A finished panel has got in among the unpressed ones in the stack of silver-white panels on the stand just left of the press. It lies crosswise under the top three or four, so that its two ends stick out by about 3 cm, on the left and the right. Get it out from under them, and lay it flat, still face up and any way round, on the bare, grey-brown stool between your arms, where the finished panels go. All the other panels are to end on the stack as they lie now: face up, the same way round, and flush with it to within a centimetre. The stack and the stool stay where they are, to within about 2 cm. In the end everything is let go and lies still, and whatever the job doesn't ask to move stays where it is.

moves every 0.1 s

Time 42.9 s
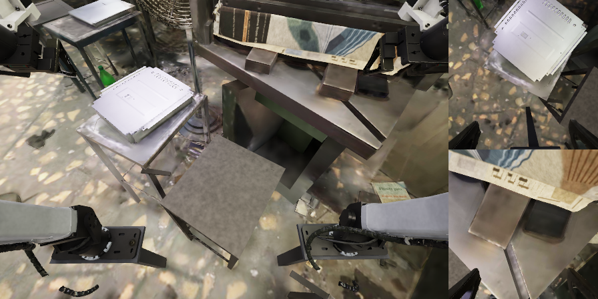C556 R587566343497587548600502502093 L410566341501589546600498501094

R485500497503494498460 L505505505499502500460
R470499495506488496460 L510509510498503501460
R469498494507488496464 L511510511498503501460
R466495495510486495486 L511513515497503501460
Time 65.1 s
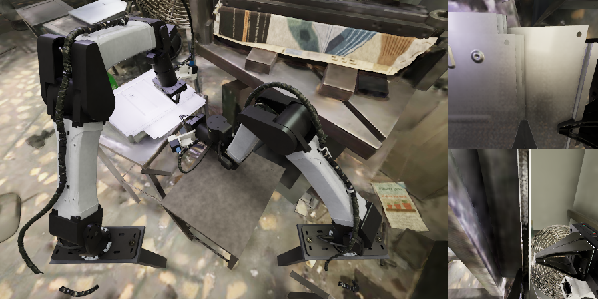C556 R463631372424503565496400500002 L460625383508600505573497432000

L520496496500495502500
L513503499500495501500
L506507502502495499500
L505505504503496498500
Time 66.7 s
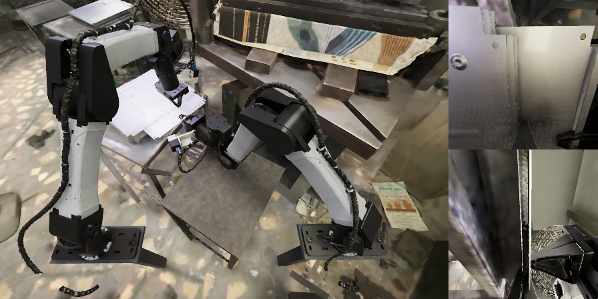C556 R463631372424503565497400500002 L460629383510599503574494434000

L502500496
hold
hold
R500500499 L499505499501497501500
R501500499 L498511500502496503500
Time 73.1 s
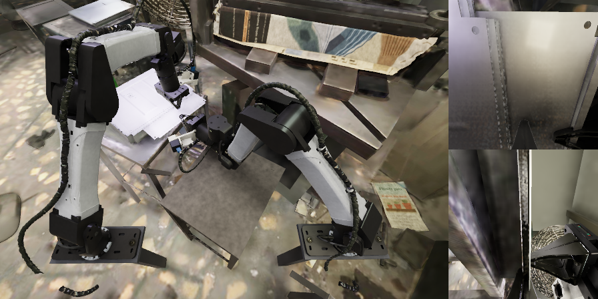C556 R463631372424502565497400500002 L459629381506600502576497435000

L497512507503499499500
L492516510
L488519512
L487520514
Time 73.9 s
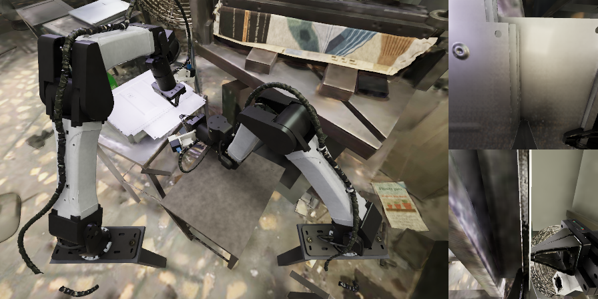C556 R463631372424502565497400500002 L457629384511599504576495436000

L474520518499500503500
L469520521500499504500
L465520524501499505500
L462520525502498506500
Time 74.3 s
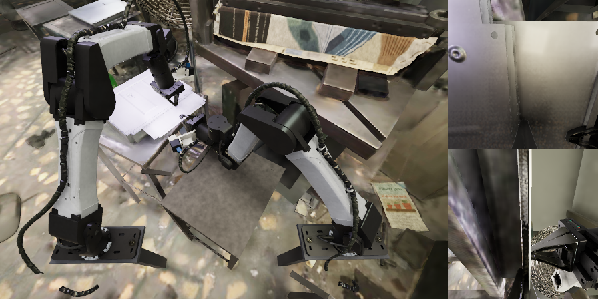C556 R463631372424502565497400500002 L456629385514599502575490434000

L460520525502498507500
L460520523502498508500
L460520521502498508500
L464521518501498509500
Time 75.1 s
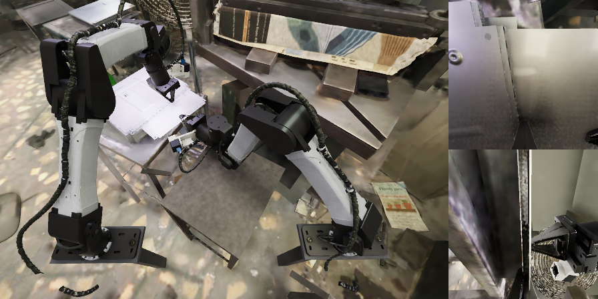C556 R463631372424502565497400500002 L453628389515599506575493434000

L503501489500497509500
L508485486498497507500
L498480491498498503500
L487475500502498500500
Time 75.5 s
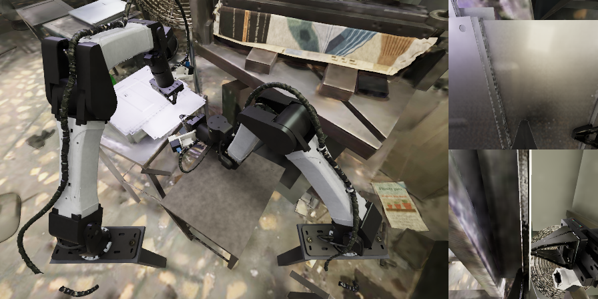C556 R463631372424502565497400500002 L455627386509600504576496435000

L470479513506498497500
L458483521509498495500
L453486524511499493500
L455491526512501493500
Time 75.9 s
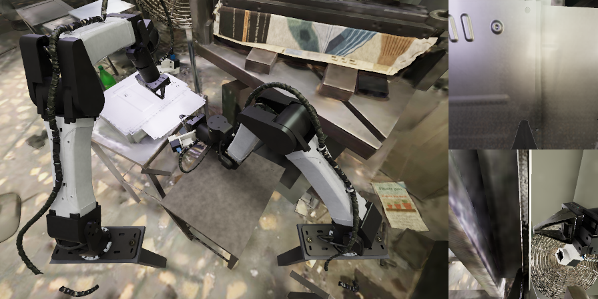C556 R463631372424502565497400500002 L443624390512599509579496438000

L460493526513503492500
L463493529514504492500
L475493522511504493500
L473493523512503493500
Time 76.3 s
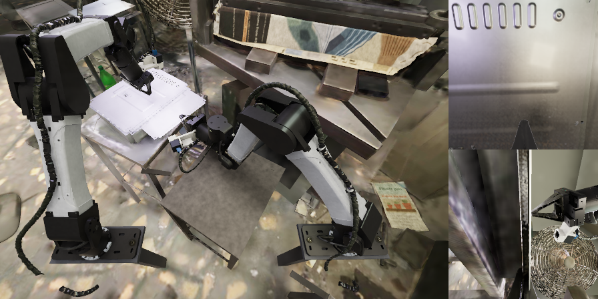C556 R463631372424502565497400500002 L431624396519597517579495438000

L471495525512503493500
L465497528513503492500
L470498523510503494500
L469503525510503494500
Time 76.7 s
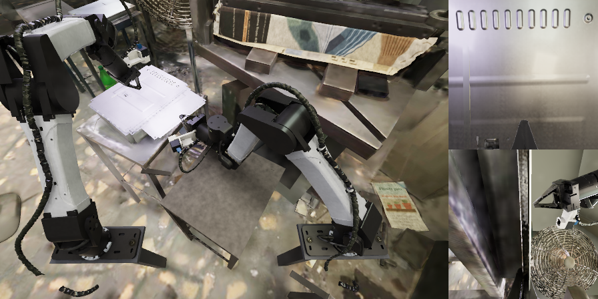C556 R463631372424502565497400500002 L421622400525593526579496438000

L472508525510504494500
L472512525509503493500
L473512522508503494500
L475509521508502495500
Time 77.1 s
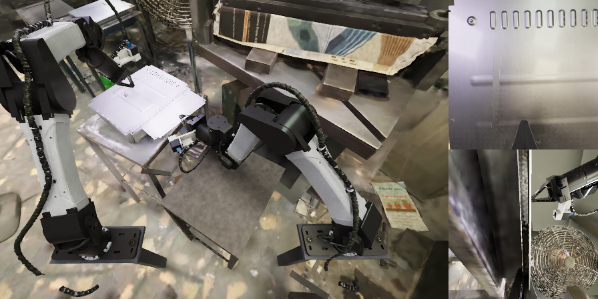C556 R463631372424502565497400500002 L413624405530590531578495437000

L480508518508503496500
L485508517507503496500
L487508515506503497500
L487509514505502497500
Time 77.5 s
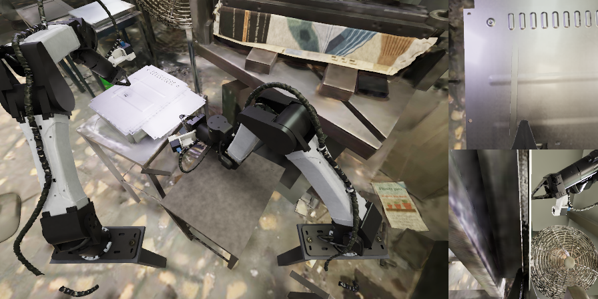C556 R463631372424502565497400500002 L409625408533588534577496436000

L488509512505501497500
L487509512505501497500
L487509512505501498500
L488509512504501498500
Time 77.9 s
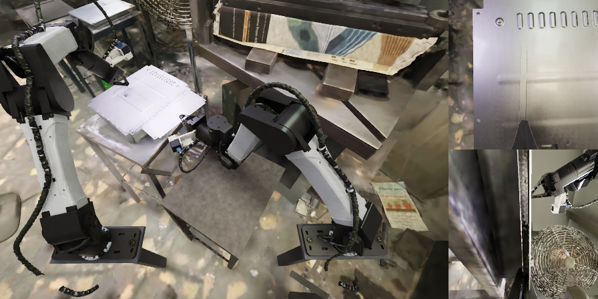C556 R463631372424502565497400500002 L407625409534587536577496436000

L490508510504501498500
L493507508503501499500
L494506506503501499500
L494507506
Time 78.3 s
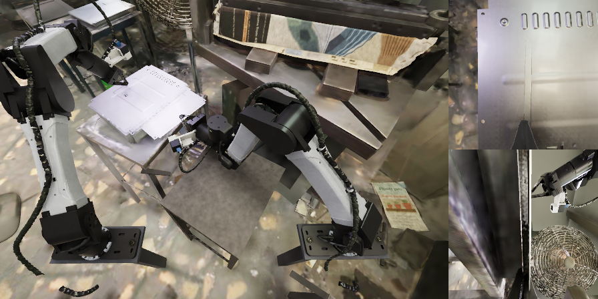C556 R463631372424502565497400500002 L406626410535586537577496436000

L494507506
L495507505
L496507503
L499503502
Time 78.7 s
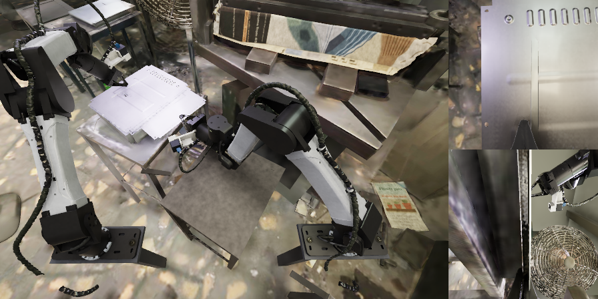C556 R463631372424502565497400500002 L404627411536585538577497436000

L500499502
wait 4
R499500496
R497500494500499500499
R495500491
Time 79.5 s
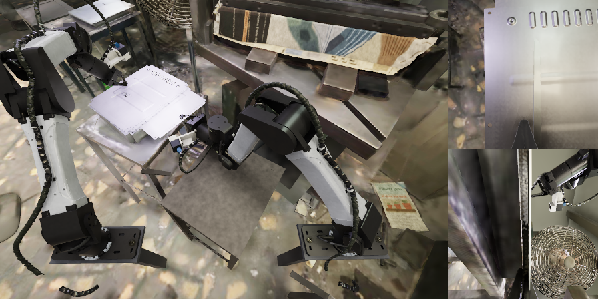C556 R463631372424502565497400500002 L404627412536585539577497436000

R493500488500500500499
R493500485500502500499
R492500483
R492500483500503500499
R492500484500503500499
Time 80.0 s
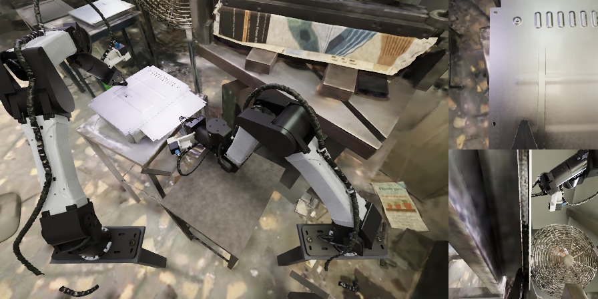C556 R463631369426502567497400500002 L404627412536585539577497436000

R492500486
R493500488
R495500492500502499499
R497500495
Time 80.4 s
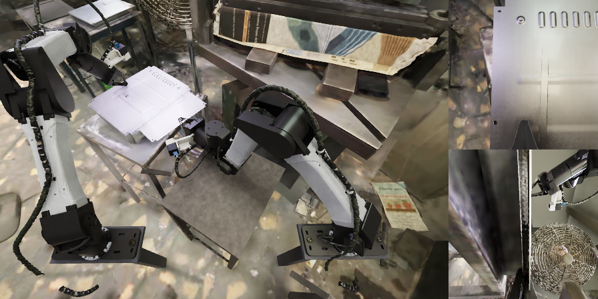C556 R463631368427502568497400500002 L404627412536585539577497436000

R497500496
R497500495
R497500495
R497500496
R497500495
R497500495
R497500495
R497500495
R497500495
R499500497 L494500493
R501500498499500499499 L489499487
R501499498 L485501480
R501499498 L479503474
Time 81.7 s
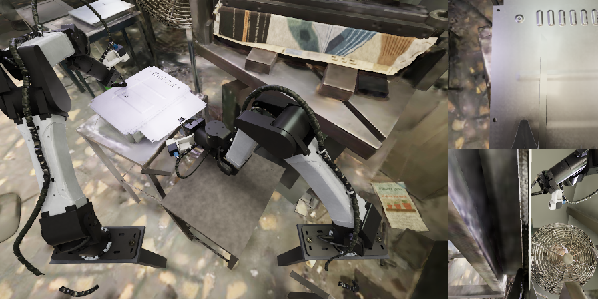C556 R463631368426502568497400500002 L403627410538584540576497435000

R499493498 L481508477
R498488497498500498499 L486513482498499502500
R497474498496500496499 L492518485497500502500
R496460499495500494499 L494523485496499503500
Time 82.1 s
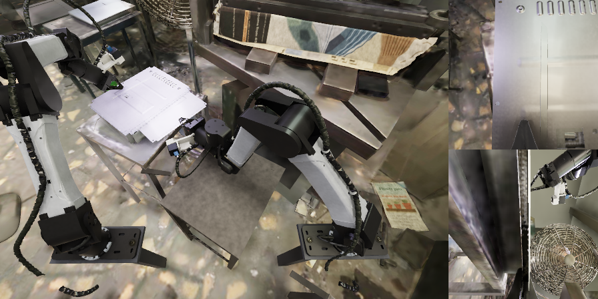C556 R463629367426507567494400503002 L401628407539582542575497434000

R496455500494501493499 L493524485495499503500
R496455500494501493499 L493524484494499503500
R499462497496501495499 L494524484493499503500
R503466495498501497499 L494524484493498504500
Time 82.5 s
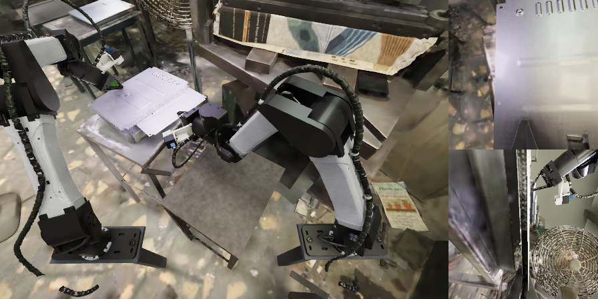C556 R464622367428520566484402512002 L401627407540580544575499434000

R512471487 L494525484492498504500
R519474481501500500498 L494525484492498503500
R526474476501501500498 L494525484491498503500
R528474474502501500498 L495525484491498503500
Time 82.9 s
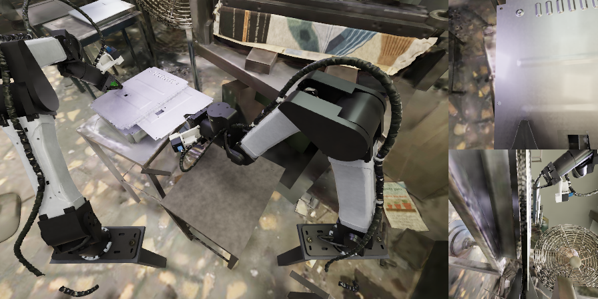C556 R472619360428524565481403515002 L401627407540580544575499434000

R521476479 L495525484491498503500
R521477479502501500499 L495525484491498503500
R523477479502501500498 L495525484491498503500
R521478481 L495525485491498503500
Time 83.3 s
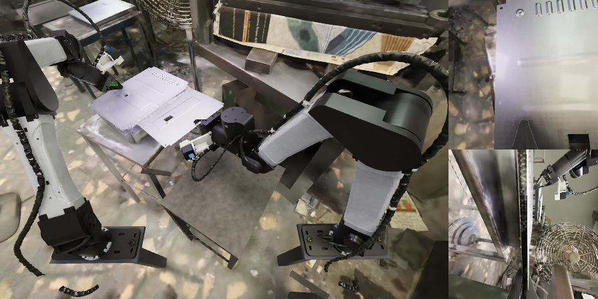C556 R481617352428526565479404517002 L401627407540580545575500434000

R523480480502501500498 L495525485491498503500
R524482480 L495525485491498503500
R522483482503501500498 L495525485491498503500
R523485481503502500498 L495525485491498503500
